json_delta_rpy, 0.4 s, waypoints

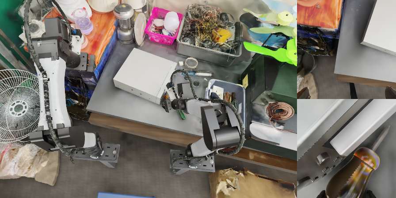R 283 -97 21, 36 44 -82, 49 -84 -24, 48. L 275 279 320, 48 1 -87, 1 -100 0, 93. Camera -156 -18 884, 47 3 -88, 9 -100 2

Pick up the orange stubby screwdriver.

{"right": {"position": {"x": 7.7, "y": 3.3, "z": 1.1}, "rotation": {"roll": 0.2, "pitch": -1.1, "yaw": 0.3}, "grip": 0.51}}
